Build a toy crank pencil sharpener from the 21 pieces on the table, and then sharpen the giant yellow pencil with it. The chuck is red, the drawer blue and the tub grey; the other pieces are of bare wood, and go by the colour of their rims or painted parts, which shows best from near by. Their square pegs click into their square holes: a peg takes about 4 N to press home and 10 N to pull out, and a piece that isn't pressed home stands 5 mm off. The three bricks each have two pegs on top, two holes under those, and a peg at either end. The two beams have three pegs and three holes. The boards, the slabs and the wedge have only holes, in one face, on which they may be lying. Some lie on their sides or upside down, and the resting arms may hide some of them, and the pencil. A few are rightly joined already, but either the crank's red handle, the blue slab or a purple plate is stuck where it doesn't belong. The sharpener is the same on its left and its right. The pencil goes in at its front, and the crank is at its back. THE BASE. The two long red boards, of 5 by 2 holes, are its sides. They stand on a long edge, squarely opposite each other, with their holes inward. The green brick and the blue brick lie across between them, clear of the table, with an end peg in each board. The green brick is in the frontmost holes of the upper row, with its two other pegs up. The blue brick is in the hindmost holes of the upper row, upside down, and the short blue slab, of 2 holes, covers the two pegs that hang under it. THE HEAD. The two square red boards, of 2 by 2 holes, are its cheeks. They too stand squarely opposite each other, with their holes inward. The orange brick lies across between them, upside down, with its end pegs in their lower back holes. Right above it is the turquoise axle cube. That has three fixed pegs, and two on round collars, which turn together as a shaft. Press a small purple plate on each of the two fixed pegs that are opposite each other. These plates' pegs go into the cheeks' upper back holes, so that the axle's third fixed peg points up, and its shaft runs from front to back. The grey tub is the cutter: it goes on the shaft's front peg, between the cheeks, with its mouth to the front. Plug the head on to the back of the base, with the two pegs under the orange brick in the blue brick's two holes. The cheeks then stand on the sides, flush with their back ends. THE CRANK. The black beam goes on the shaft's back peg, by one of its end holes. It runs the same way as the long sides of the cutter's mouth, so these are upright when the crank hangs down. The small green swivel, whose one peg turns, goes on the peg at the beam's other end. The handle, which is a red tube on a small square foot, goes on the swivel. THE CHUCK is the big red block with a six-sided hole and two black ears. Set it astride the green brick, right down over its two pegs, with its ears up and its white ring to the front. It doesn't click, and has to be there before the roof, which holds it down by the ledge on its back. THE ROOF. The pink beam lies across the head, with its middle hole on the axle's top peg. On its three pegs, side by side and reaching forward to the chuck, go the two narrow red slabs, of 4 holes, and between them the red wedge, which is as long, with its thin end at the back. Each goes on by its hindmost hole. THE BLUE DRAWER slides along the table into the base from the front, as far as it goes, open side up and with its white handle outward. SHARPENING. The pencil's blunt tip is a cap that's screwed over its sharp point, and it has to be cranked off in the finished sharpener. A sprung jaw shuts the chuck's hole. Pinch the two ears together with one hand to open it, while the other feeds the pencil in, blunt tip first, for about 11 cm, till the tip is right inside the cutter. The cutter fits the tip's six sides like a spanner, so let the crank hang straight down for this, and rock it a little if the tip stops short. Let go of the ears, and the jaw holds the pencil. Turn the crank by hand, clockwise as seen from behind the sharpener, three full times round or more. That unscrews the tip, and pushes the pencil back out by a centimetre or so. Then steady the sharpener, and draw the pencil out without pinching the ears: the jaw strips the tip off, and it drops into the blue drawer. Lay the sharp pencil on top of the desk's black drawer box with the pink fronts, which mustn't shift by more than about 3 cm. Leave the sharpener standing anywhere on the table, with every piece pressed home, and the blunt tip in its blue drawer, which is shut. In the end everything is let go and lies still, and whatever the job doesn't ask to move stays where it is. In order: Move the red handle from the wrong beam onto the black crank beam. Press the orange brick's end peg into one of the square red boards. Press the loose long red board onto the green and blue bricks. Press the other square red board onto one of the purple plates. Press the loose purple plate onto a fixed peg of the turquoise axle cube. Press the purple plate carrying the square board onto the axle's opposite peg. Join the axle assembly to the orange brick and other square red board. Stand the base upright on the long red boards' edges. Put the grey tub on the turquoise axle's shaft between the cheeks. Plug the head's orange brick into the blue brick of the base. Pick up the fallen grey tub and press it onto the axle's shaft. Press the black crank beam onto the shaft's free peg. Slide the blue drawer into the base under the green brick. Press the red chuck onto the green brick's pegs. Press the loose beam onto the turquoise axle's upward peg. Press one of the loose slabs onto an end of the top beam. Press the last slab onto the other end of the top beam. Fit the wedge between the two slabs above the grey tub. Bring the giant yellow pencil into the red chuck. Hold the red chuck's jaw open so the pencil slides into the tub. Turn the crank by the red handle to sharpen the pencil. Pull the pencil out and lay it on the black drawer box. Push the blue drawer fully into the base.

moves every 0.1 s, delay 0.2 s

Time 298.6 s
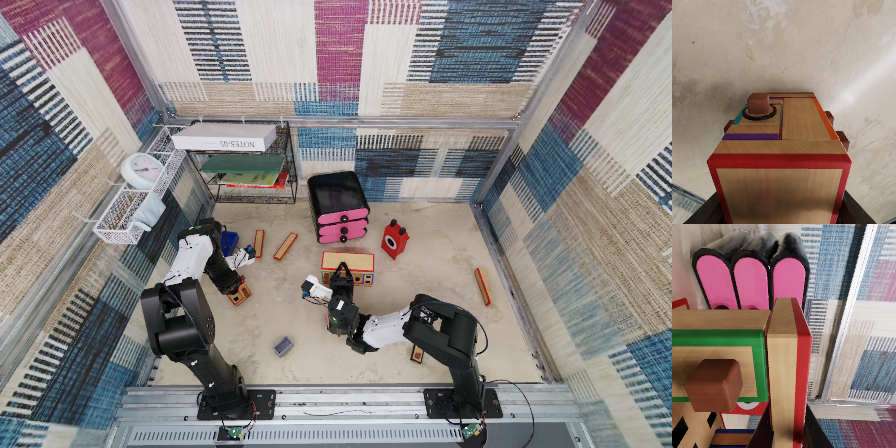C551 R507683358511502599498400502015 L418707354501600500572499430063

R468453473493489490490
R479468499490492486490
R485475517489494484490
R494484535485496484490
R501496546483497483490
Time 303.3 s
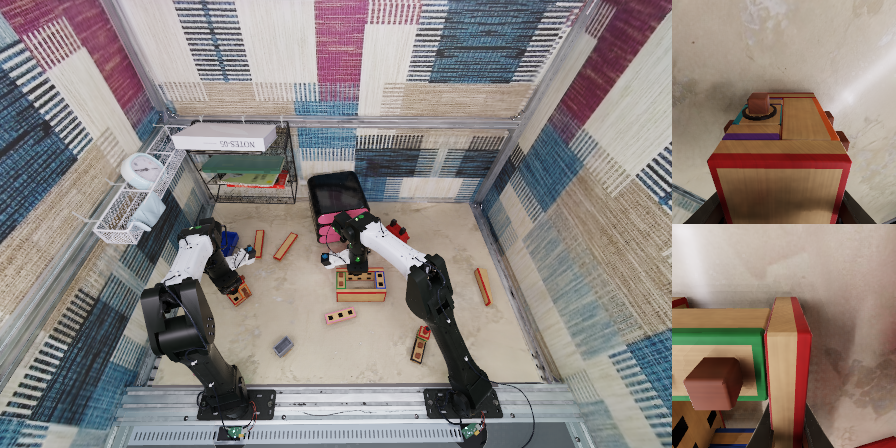C551 R520715369505600498502502600015 L418707354501600500572499430063

hold
hold
hold
hold
R499501501502500500523 L501500499499500499523
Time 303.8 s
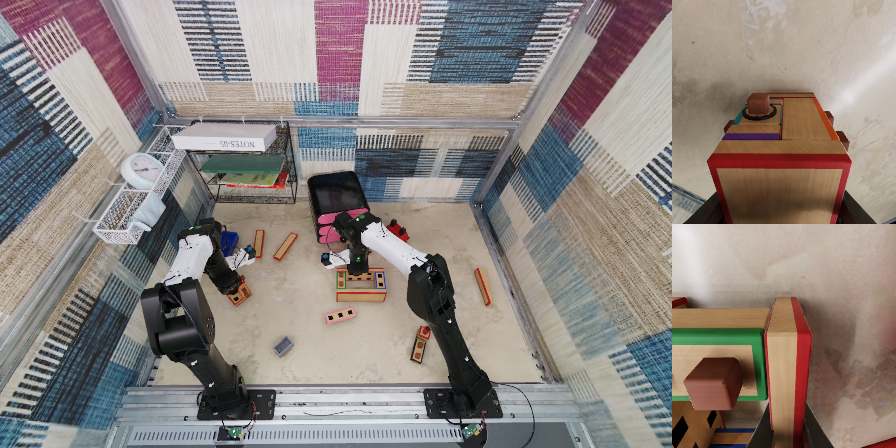C551 R520715369505600498502502600015 L418707354501600500572499430063

R499501501502500499523 L500500499499500499523
R500501501501500499520 L500500500499500500521
R500498502 L500497504
R501497502 L501494505
R500497502 L502494505
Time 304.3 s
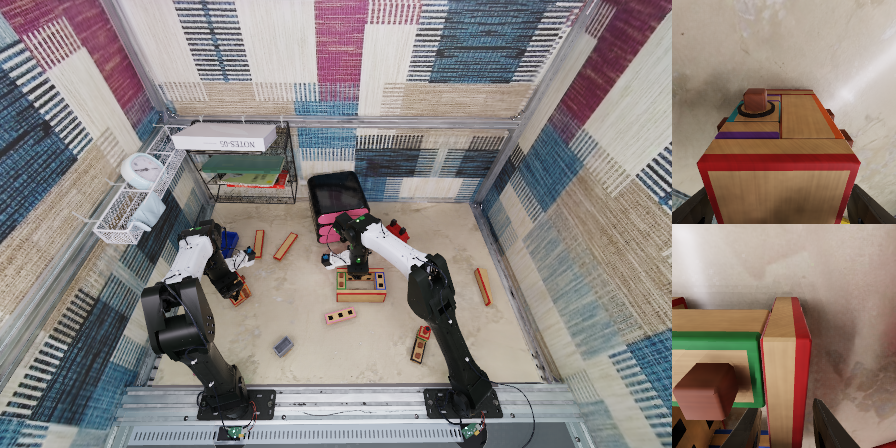C551 R520716369504600499502501600037 L417708353501600498572498431084

R500497502 L502494505
R500497501 L502494505
R500487502 L502484506
R499476503 L502474506
R496462507504505502536 L507457507505502501500
R494456508505510503536 L512447506507503502500
R483456512508525509519 L521447502511505503500
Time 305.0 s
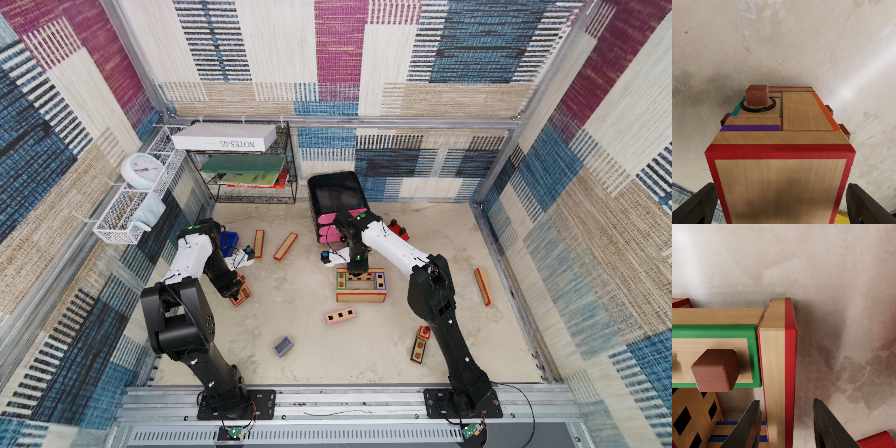C551 R519710371502600502502498600046 L417706353500600498572498431085

R471452518512537516500 L529448499514507503500
R452467497508539517500 L527457498514506503500
R436478475504535516500 L521467498512504502500
R429488452500527513500 L512480499507501501500
R431491442499522510500 L506488500504500501500
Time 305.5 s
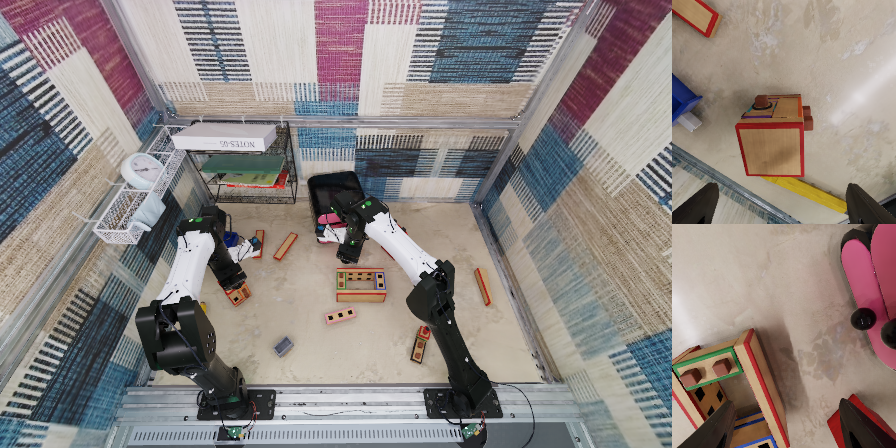C551 R513694376492598516530488595073 L424692354498600508566508426085

R442496438497519507500 L504490501504499501500
R451500437497518504500 L504490501504499500500
R458504434497517502500 L504490502504499500500
R462508431497516501500 L504489502504499500500
R467513427497517500500 L504489502504500500500
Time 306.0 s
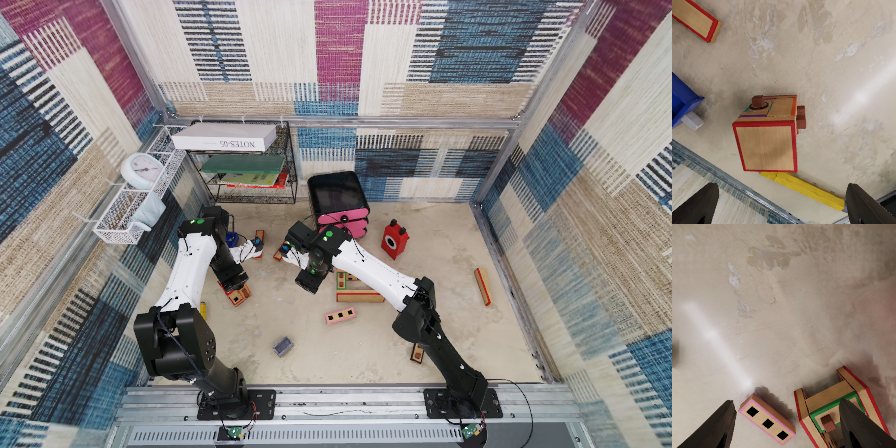C551 R484693349485598514551495586073 L426689353497599510565510425085

R471515426497517500500 L504489502504500500500
R476519432500520502500 L504489502504500500500
R479521437502521504500 L504489502504500500500
R484523458503520505500 L504489502504500500500
R482517478505517508500 L504489502504500500500
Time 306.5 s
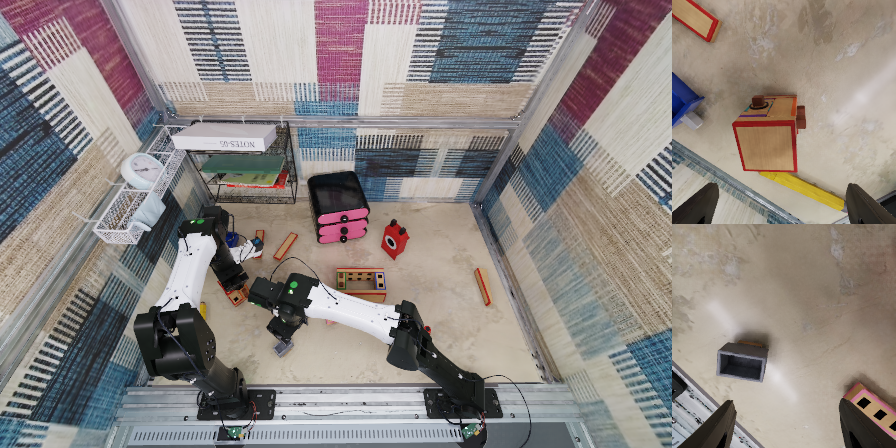C551 R471702317491599510562498579073 L426689353497599510565510425085

R482509498505513510500 L503489502504500500500
R485505510505510509500 L502490503504499500500
R487497511505506508500 L501493503503499500500
R489491510505504507500 L501495504
R492489509505503505500 L501495504
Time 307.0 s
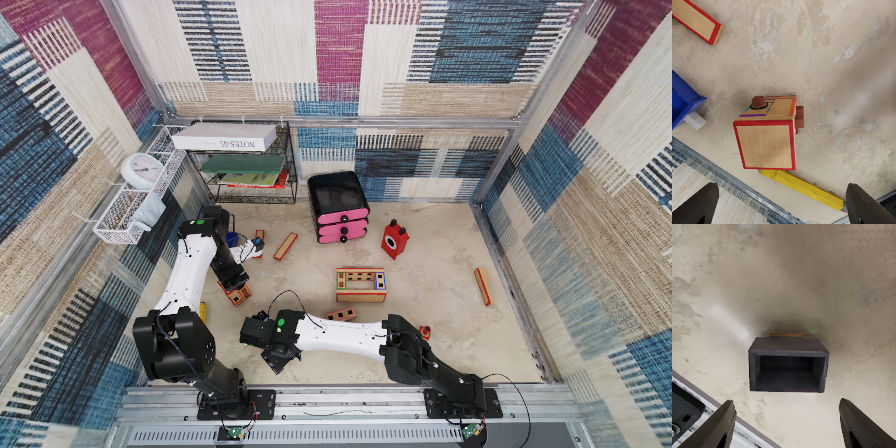C551 R468714306492599511571498570073 L427688352497599512565511425085

R495489508504503504500 L500495504
R496489507504503504500 L500495504
R496489507504502504500 L500495504
R496489507504502503500 L500495504
R496488507504502503500 L500495504
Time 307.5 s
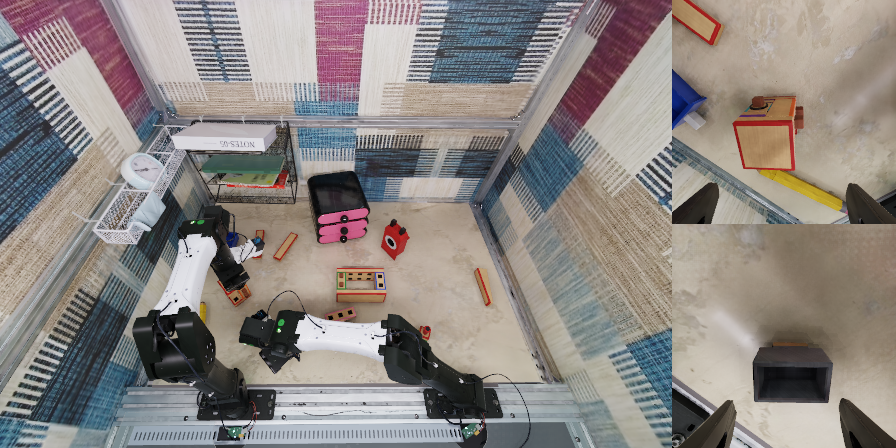C551 R467714306490599512572499569073 L427688352497599512566511425085

R496487507504502503500 L500496503
R496487507504502503500 L500497502
R496487507504502503500
R496487507503502503500
R496487507503502503500
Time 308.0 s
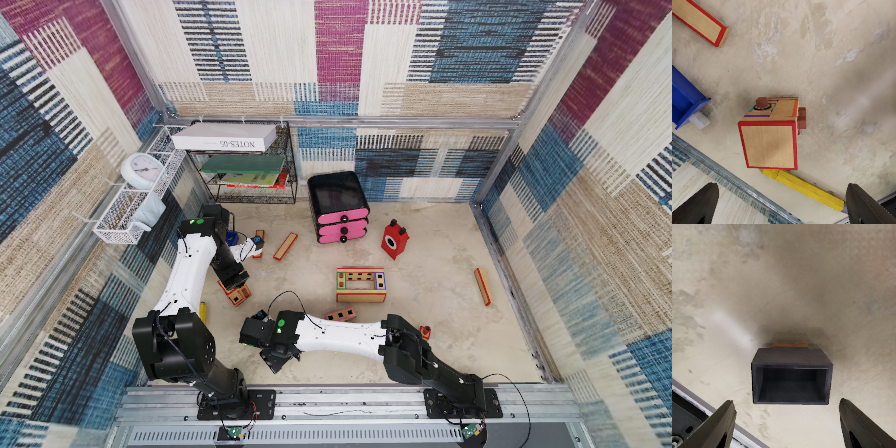C551 R467714307490599512572499569073 L427687353497599513566512426085

R496488506503502503500
R497489505503502503500
R497490505503501503500
R498490505503501503500
R498490504502501503500
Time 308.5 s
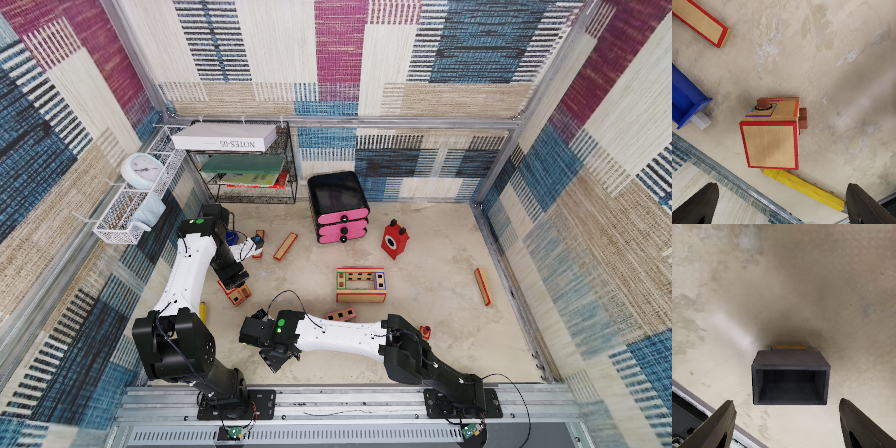C551 R467714307490599513573498569073 L427687353497599514566513426085

R498490504502501503500
R498491504502501502500
R498492504502501502500
R498492504502501502500
R498492504502501502500
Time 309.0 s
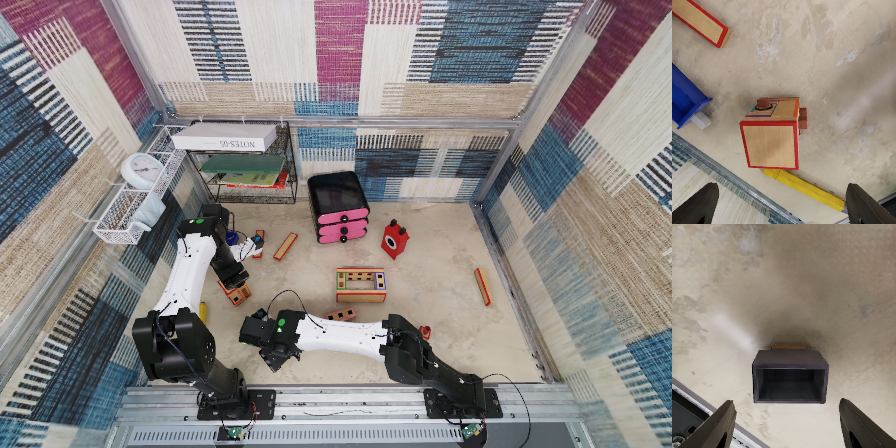C551 R467713307489598514573499569073 L427687353497599514566513426085

R498492504502501502500
R498492504502501502500
R498492504502501502500
R498492503
R498493503
R498495502
R498498501
hold
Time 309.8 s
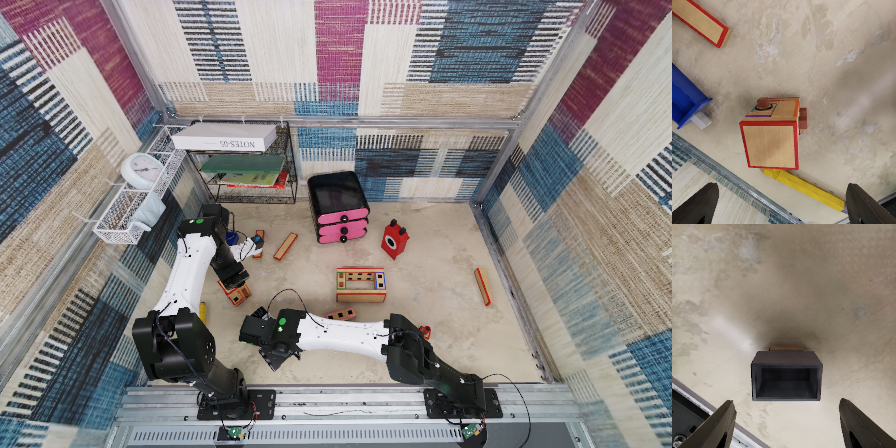C551 R467711308488598515573498568073 L427687353497599514566513426085

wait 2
R496506503500500501500
R494513507501500502500
R493520507
R494527507
R496530504
R497532502
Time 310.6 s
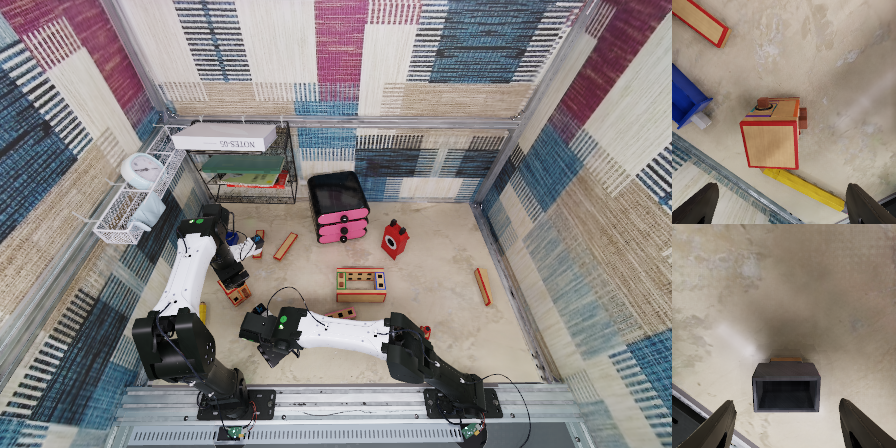C551 R465712310485597517574500567073 L427686353497599514566513426085

R498533501499499497500
R501535501499498496500
R502534500499498495500
R504533499499498494500
R504531498499498494500
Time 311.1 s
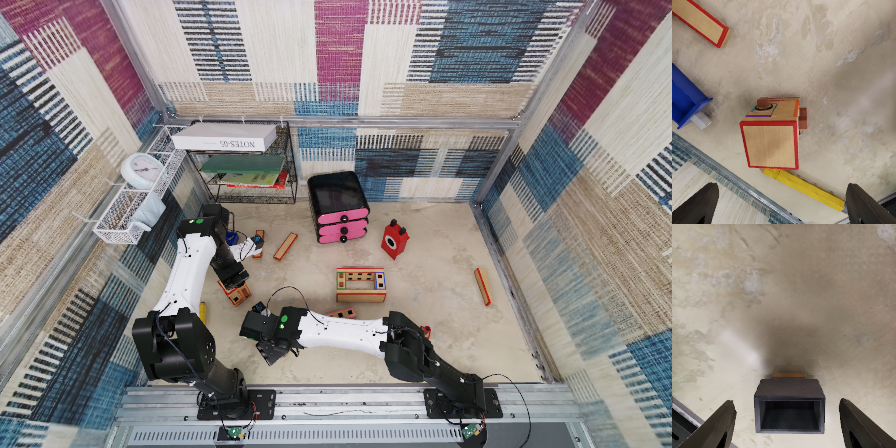C551 R463713312481597518575502566073 L427686353497599514566513426085

R504530497499498494500
R505530497499498494500
R505530497499498494500
R505530497499498493500
R506529497499498493500
